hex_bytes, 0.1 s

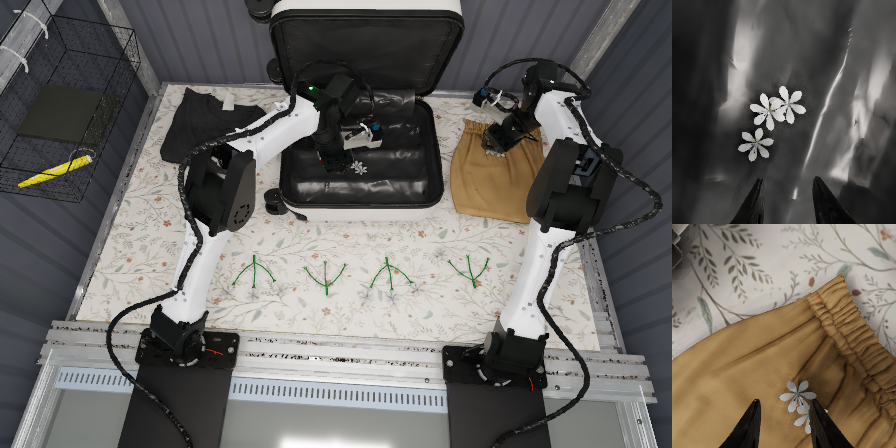R 384 791 652, -18 92 34, 74 -10 66, 34. L 15 783 574, 25 96 13, 29 5 -95, 34. Camera 862, 0 88 47, 100 0 0

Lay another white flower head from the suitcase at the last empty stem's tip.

7FC8108178077F97FDA287FC7F7830800800800A1E
